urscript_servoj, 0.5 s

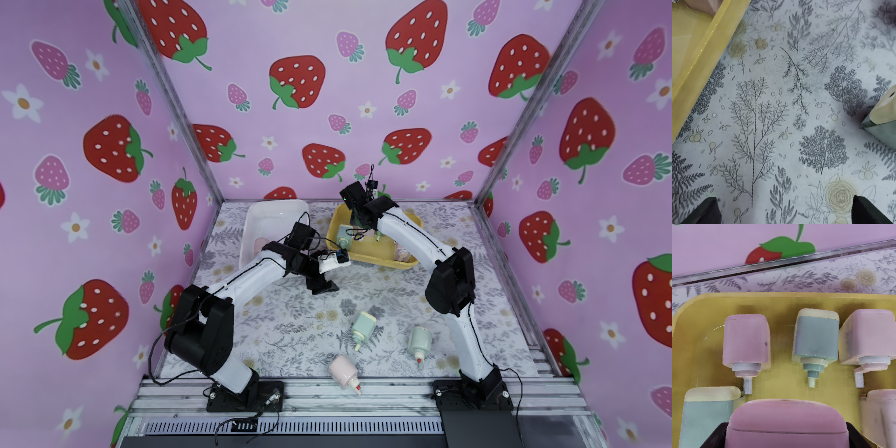R joints 36 131 127 -55 33 41, 501 -54 187, 67 -18 -72, -25 -97 0, 56. L joints -26 92 64 -36 30 50, 296 70 137, 12 -63 -77, -99 -14 -4, 71. Camera -115 57 889, 64 0 -77, 0 -100 -1
servoj([0.6291, 2.2836, 2.2220, -0.9668, 0.5724, 0.7171]) # right
rq_move(97) # right
servoj([-0.4560, 1.6015, 1.1213, -0.6286, 0.5264, 0.8719]) # left
rq_move(52) # left

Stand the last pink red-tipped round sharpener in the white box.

servoj([0.6220, 2.3636, 2.3076, -0.9770, 0.5636, 0.6894]) # right
rq_move(130) # right
servoj([-0.4694, 1.5337, 1.0498, -1.0006, 0.7116, 1.4208]) # left
rq_move(0) # left
